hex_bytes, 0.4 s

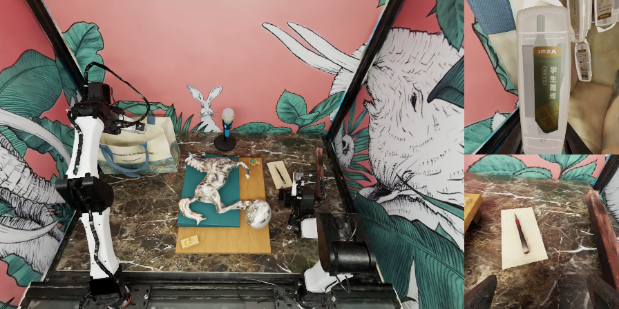R 262 831 504, 8 46 88, 100 -8 -5, 93. L -449 637 685, -17 78 61, -20 58 -79, 40. Camera 900, 0 77 64, 100 -1 0

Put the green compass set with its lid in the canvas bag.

80080080080080080000080583287D7DD807818FFF
